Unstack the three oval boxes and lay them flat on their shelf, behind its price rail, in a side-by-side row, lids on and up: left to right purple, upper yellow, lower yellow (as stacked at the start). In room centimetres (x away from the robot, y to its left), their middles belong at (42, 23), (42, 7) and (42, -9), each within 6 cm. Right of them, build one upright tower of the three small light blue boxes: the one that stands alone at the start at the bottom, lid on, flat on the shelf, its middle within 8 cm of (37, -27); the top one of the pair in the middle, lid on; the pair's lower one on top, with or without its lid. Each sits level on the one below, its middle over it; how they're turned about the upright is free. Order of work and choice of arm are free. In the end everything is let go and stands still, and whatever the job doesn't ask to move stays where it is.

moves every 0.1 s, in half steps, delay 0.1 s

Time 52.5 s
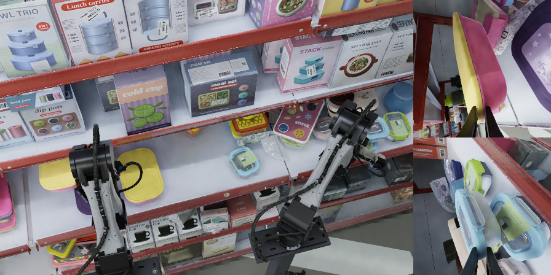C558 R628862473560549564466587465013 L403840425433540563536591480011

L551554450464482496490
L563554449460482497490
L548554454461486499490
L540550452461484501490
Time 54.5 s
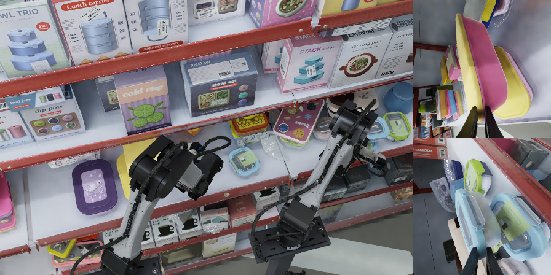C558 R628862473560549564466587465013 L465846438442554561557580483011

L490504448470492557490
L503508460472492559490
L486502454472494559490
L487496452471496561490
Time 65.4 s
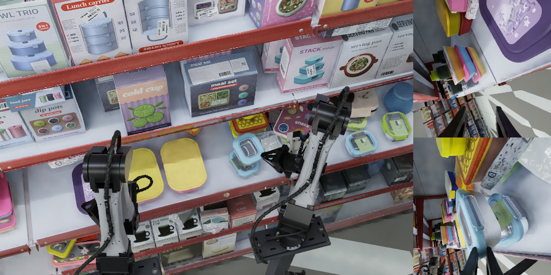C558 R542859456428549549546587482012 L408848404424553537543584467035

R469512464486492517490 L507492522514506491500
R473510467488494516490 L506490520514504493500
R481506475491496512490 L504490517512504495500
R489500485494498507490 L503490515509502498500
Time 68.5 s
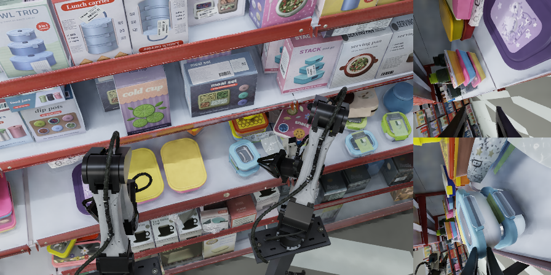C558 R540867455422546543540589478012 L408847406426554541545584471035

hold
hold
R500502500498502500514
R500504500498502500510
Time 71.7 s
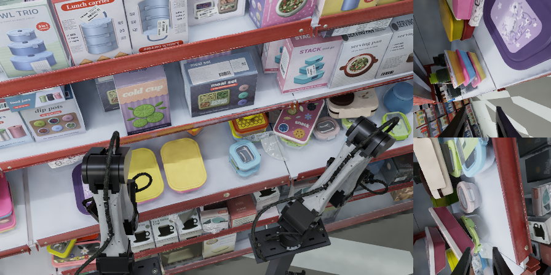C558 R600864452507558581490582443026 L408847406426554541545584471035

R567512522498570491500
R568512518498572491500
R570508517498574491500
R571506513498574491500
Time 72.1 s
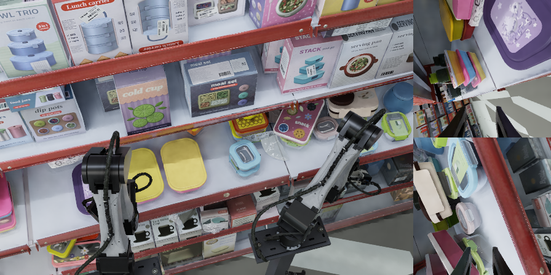C558 R604868457526560576476580445026 L408847406426554541545584471035

R568508508498572491500
R555512494497560493500
R546518488495546495500
R539518484495534495500
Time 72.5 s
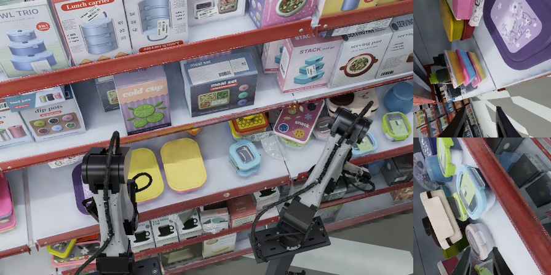C558 R611869462545557568466582454026 L408847406426554541545584471035

R533516489495526495500
R529512492496520493500
R526512494496518493500
R524514495496518493500
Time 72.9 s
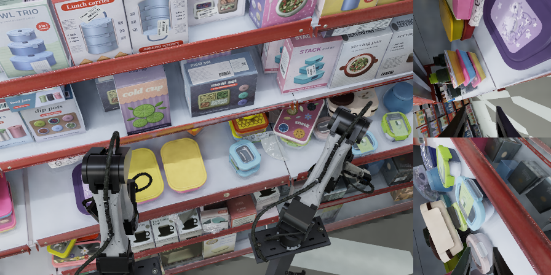C558 R614871463550557565463582456026 L408847406426554541545584471035

R524512495496518493500
R521510491495516495500
R515506489495514495500
R511504486495514495500
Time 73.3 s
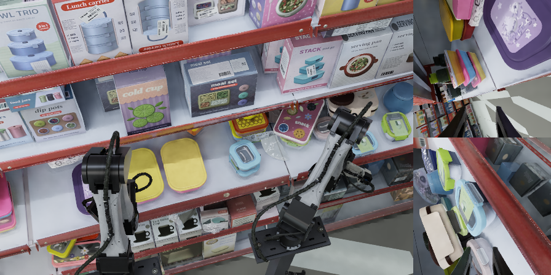C558 R616872464551556565463583458026 L408847406426554541545584471035

R511504486495514495500
R511504486495514495500
R511504486495512495500
R511502488495510495500
R508502492497508495500
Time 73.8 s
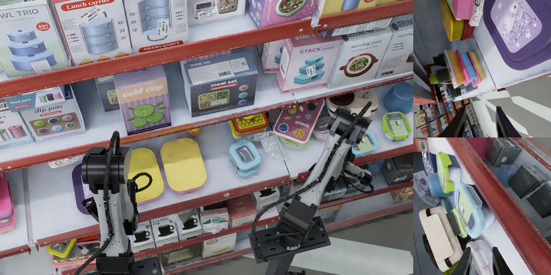C558 R616872463553557563462582458026 L408847406426554541545584471035

R506500493497506497500
R503500497
hold
hold
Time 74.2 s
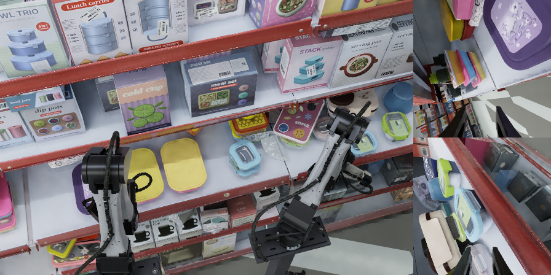C558 R617873462556557560462582457026 L408847406426554541545584471035

hold
R500496502
R500496502
R500496502
R501496502
R499496504
R499496504
R501496502
R501496504
R501496504
R499496504
R501496504
R501496504
R509504514504500499500
R519512523507500497500
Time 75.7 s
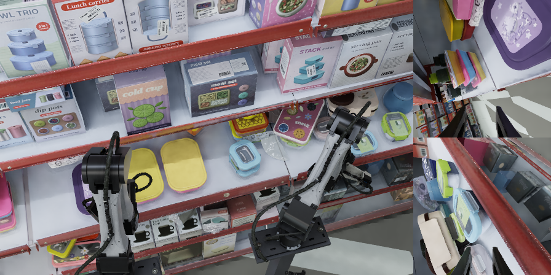C558 R617873462556557560462582457026 L408847406426554541545584471035

R517514523505502497500
R514528511502502499500
R509538498
R509538498498502501500
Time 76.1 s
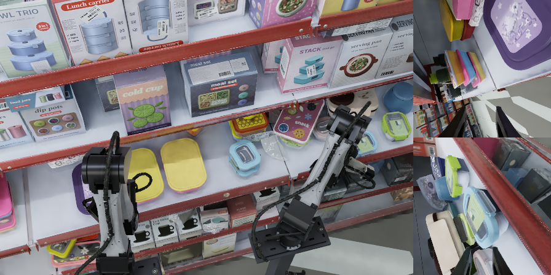C558 R621872468558552563465585461026 L408847406426554541545584471035

R509532496
R507530496500502500500
R507532496
R507532496
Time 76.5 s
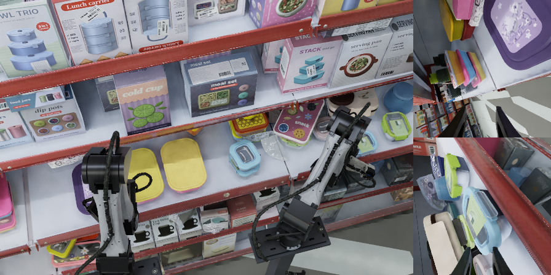C558 R622873470558551564465586462026 L408847406426554541545584471035

R509528498500502500500
R509526496
R505528489
R502526484
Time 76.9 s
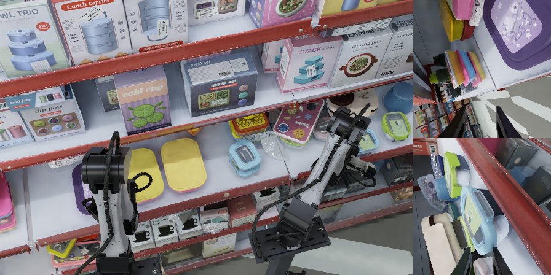C558 R623874472558550564466587464026 L408847406426554541545584471035

R502524484
R502524484
R502524484
R501520486
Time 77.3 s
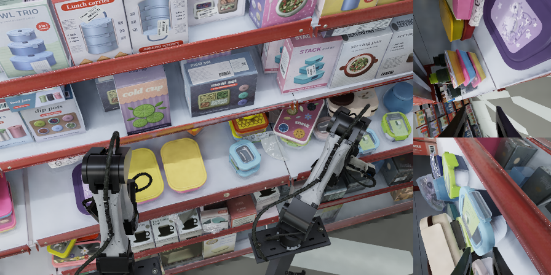C558 R623876471558550564466586463026 L408847406426554541545584471035

R502510492
hold
R501494502
R501494502
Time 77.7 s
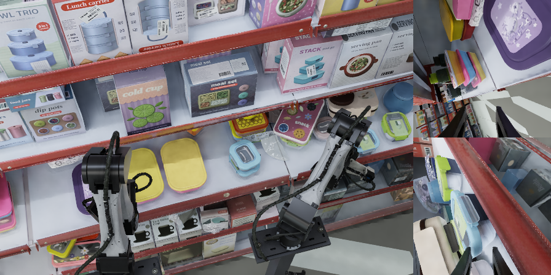C558 R623878470558552563465586462026 L408847406426554541545584471035

hold
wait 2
R509502504502502499500
R518504510505504497500
R516504510503504497495
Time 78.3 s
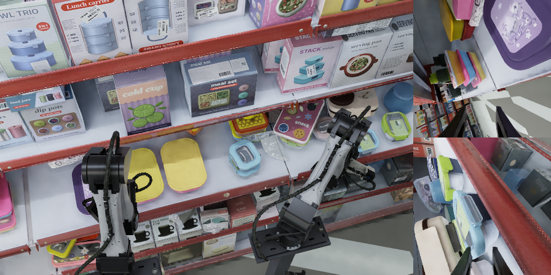C558 R624877470559550563465586464026 L408847406426554541545584471035

R510504502500502498495
R503504497500502500493
R503504497500502500495
R503504497500502500492
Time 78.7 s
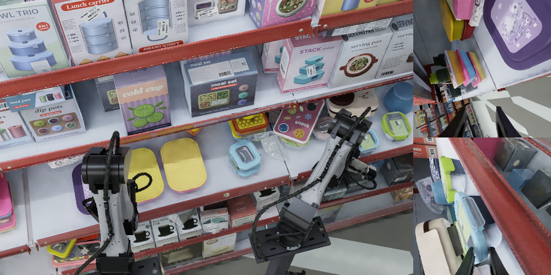C558 R625878472560549564466587465019 L408847406426554541545584471035

R502502499500502500494
R502502499500502500493
R502504499498502501495
R502504499498502501488
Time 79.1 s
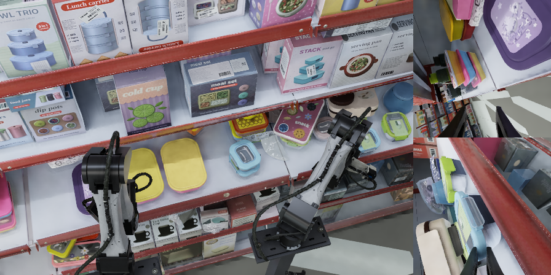C558 R625878472560548564466588465013 L408847406426554541545584471035

R502504499498502501489
R500482498498502501489
R501460496
R499444496
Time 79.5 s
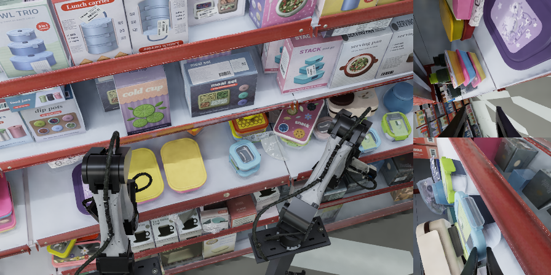C558 R625877471560549564466587465012 L408847406426554541545584471035

R502426500
R508432510
R512440517508500494490
R512452517510500494490
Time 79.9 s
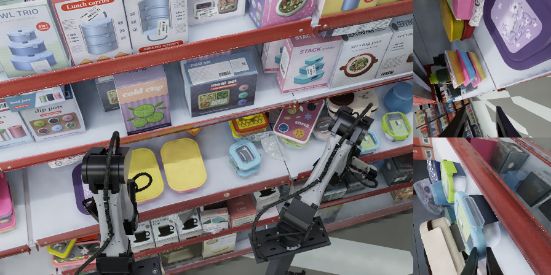C558 R624874469559553561463585461012 L408847406426554541545584471035

R511460515508500494490
R510458517508500494490
R510458517510500494490
R510458517510500494490
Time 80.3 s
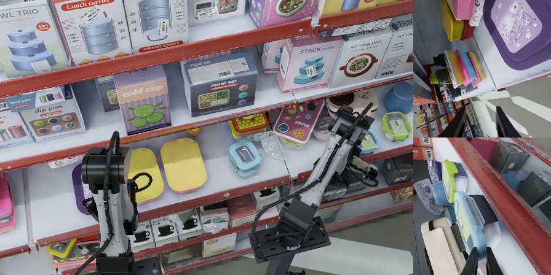C558 R624873469559554561463584461012 L408847406426554541545584471035

R509468514508500494490
R504480509505500495490
R501492502
hold
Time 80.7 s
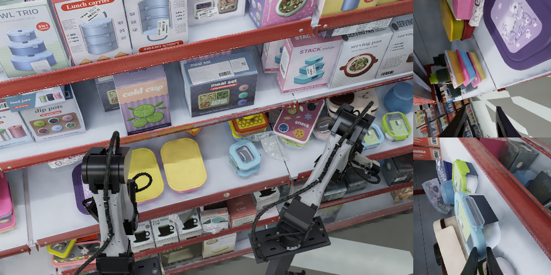C558 R626869471560550562465586464012 L408847406426554541545584471035

hold
hold
hold
hold
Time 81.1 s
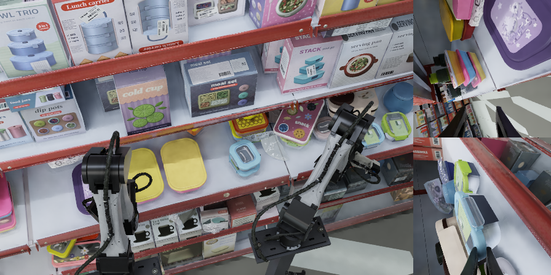C558 R626868471560549563465587465012 L408847406426554541545584471035

R488488491498490500490
R476474482498480501490
R460450470498464501490
R455426471502452500490
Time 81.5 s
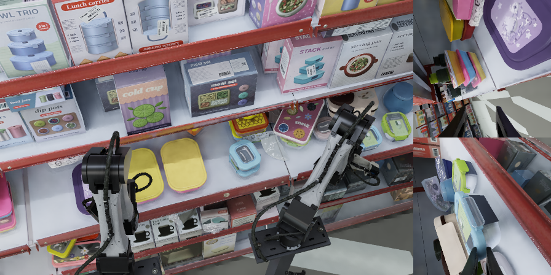C558 R623867468557552564466585461012 L408847406426554541545584471035

R449414473504444499490
R440414477504438499490
R427426479502434499490
R415440476500432502490
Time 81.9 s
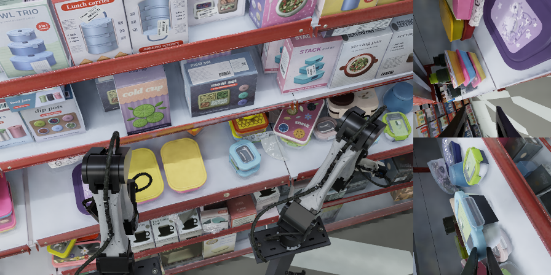C558 R618853460543551575475586456012 L408847406426554541545584471035

R401462475497432505490
R390478472494432507490
R410498483494448507490
R404508481496448509490
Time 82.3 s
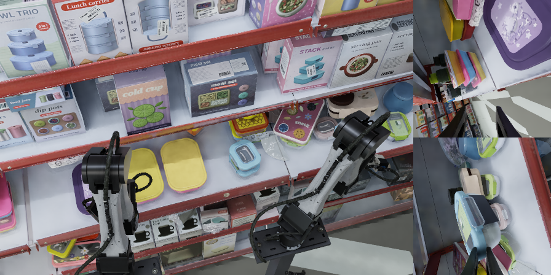C558 R608843457523549584489587452012 L408847406426554541545584471035

R400510480498448510490
R412508481498456510490
R408500482500454508490
R404498481503450507490
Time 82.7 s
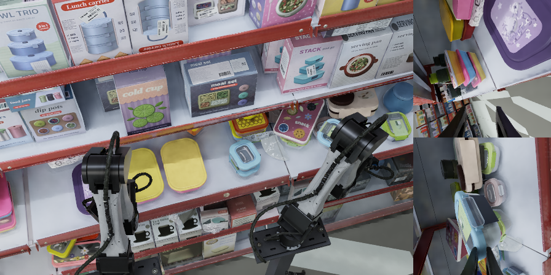C558 R597844454505551586498586449012 L408847406426554541545584471035

R411500483503456507490
R402502479502452509490
R394502477500448510490
R404500481500454510490
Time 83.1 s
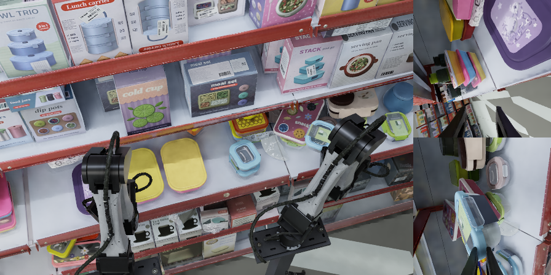C558 R588843452491550586508586450012 L408847406426554541545584471035

R396500479502450511490
R387504475499446512490
R401506475499454514490
R396504479499450514490
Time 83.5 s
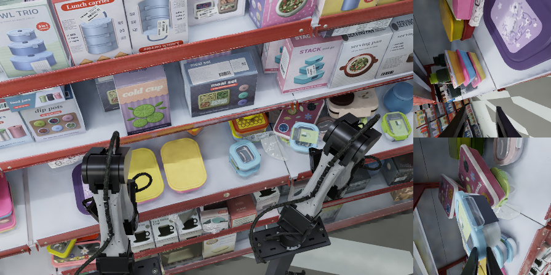C558 R577842450475550583519586453012 L408847406426554541545584471035

R395508483499446514490
R387512492496440516490
R389512500496436516490
R394516504496438516490
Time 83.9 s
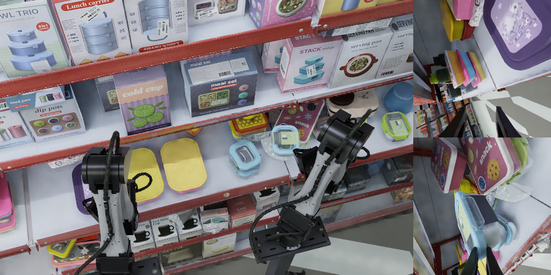C558 R564843451457551575530586459012 L408847406426554541545584471035

R396522498494438517490
R415524484489454520490
R423522480487460522490
R427518479487462522490
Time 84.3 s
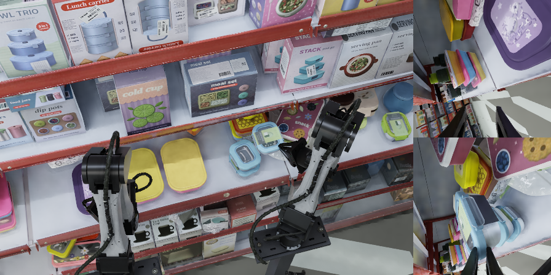C558 R554845456441551563542586469012 L408847406426554541545584471035

R426518482487462522490
R435514478487468522490
R444514475489476520490
R451516472491484520490
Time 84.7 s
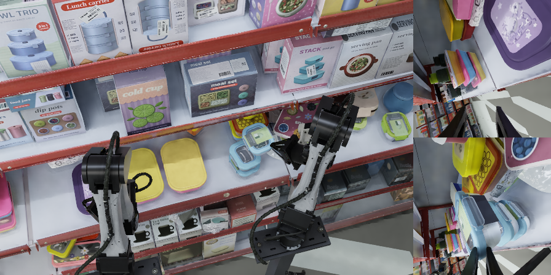C558 R548847457434552554546585475012 L408847406426554541545584471035

R453516474493486519490
R456514479495488519490
R458512480495488519490
R458512480493490519490
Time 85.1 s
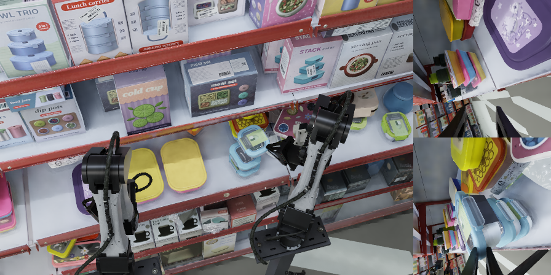C558 R545849457432552552548585478012 L408847406426554541545584471035

R460512478493490519490
R464508477492492519490
R471506477490492518490
R473506475487492520490
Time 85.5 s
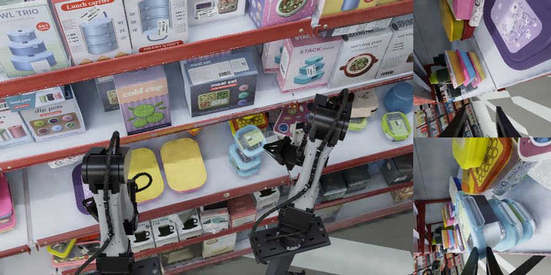C558 R543850458431551552549585481012 L408847406426554541545584471035

R473506473487492520490
R472506473487492520490
R475504476488494518490
R480500481490494514490
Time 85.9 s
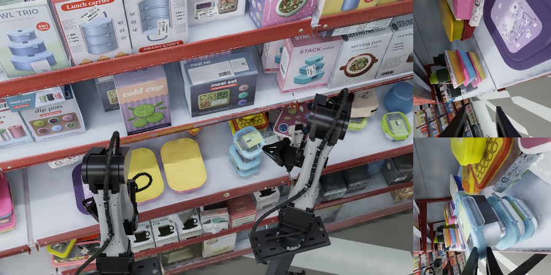C558 R542851457429550550546586480012 L408847406426554541545584471035

R488498489496496509490
R495498495497498505490
hold
hold
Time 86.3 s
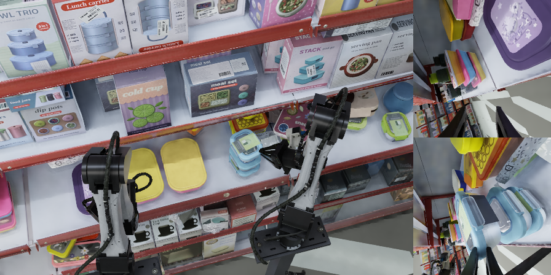C558 R540851454425547547542588478012 L408847406426554541545584471035

R501500502
R501500502
hold
R503508505
R503516507498500500490
R504520507
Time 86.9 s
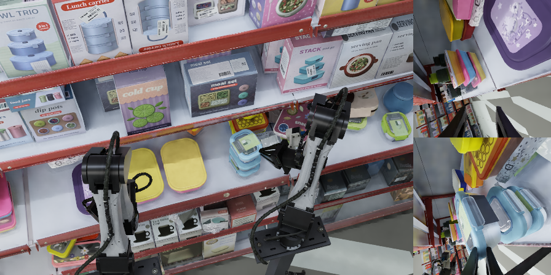C558 R540851455425547546541588477012 L408847406426554541545584471035

R504518507498500500490
R503516505498500500490
R501518502498500501490
R500520500496500501490
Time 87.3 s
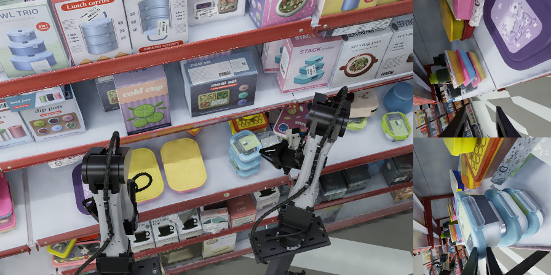C558 R540854456425548546541588476012 L408847406426554541545584471035

R500514498
R500506500
hold
hold
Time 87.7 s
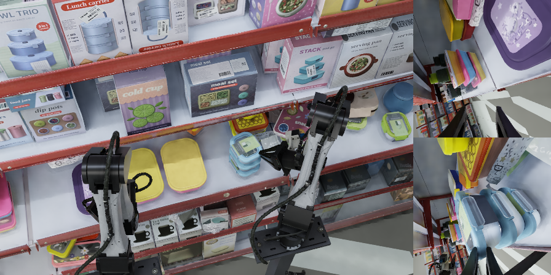C558 R540856456424548545540588474012 L408847406426554541545584471035

hold
R502504500500500500514
R500506500500500500510
R500506498500500500523
R502508499499502498515
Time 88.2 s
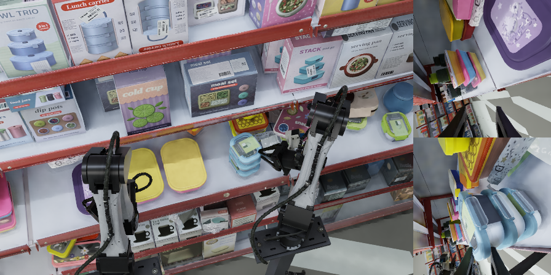C558 R540856456424547545540588475025 L408847406426554541545584471035

R519492488499502498509
R536480480
R556464464
R576448458
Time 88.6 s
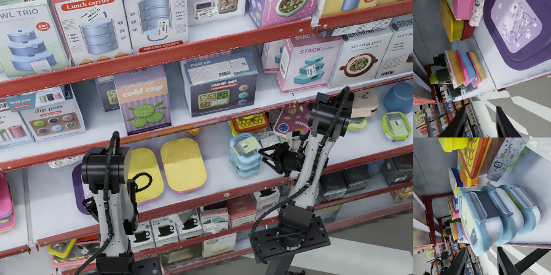C558 R542855454423547544539588474036 L408847406426554541545584471035

R558454462
R532470460497494497500
R507486461492492500500
R502490466492494500500
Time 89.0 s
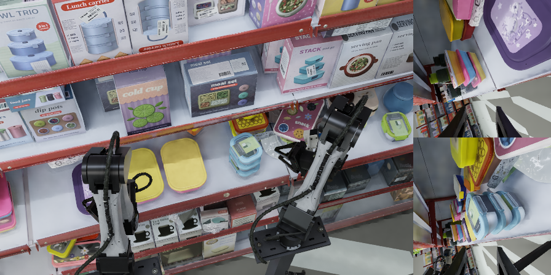C558 R552849452425546548540589476036 L408847406426554541545584471035

R510486474
R515484479
R516484485
R511486490
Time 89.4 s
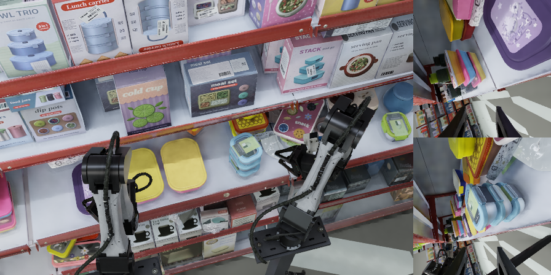C558 R553848448424546545539589475036 L408847406426554541545584471035

R506490491
R506492493
R506492493
R508492494
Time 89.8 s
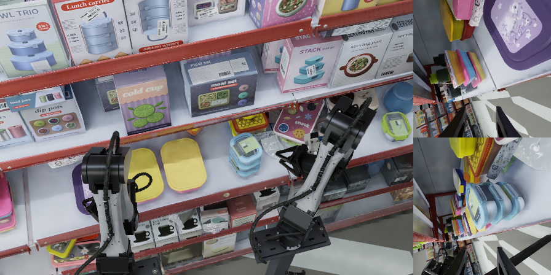C558 R553847448424546545539589476036 L408847406426554541545584471035

R507494496
R505498495
R501502496
R501504496
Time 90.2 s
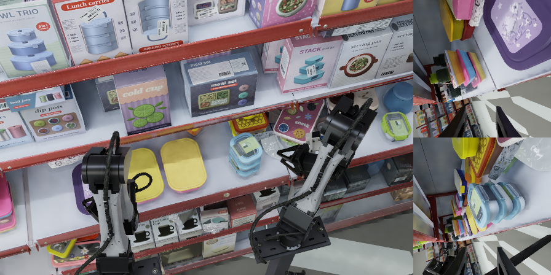C558 R554846448424546545540589476036 L408847406426554541545584471035

R502504499
hold
hold
hold
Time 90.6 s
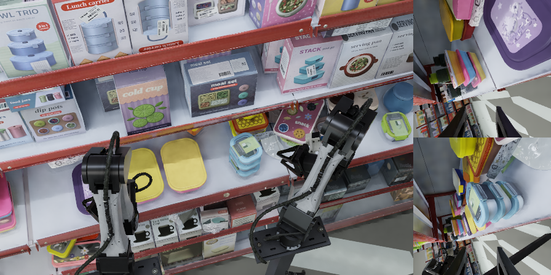C558 R554846447424548544540588475036 L408847406426554541545584471035

hold
hold
hold
hold
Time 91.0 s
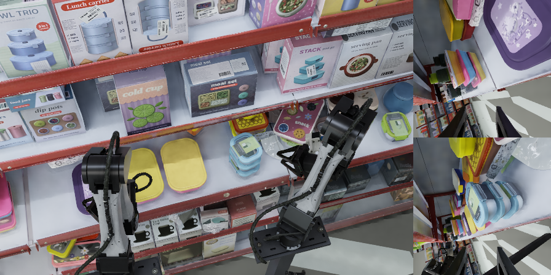C558 R554846447424548544541588475036 L408847406426554541545584471035

hold
hold
hold
hold
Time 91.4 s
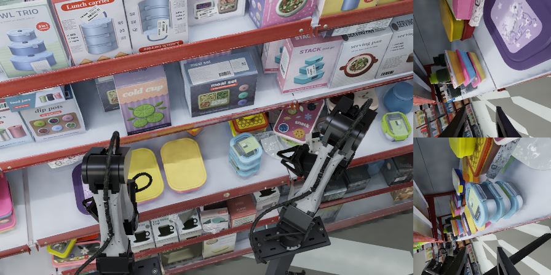C558 R554846447424548544541588475036 L408847406426554541545584471035

hold
hold
hold
hold
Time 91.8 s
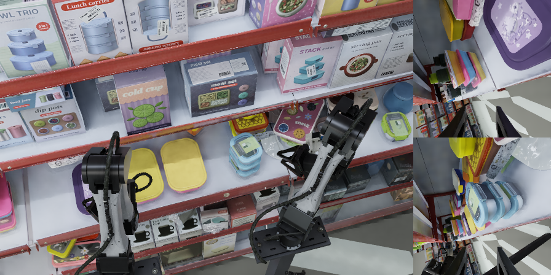C558 R554846447424548544541588475036 L408847406426554541545584471035

done
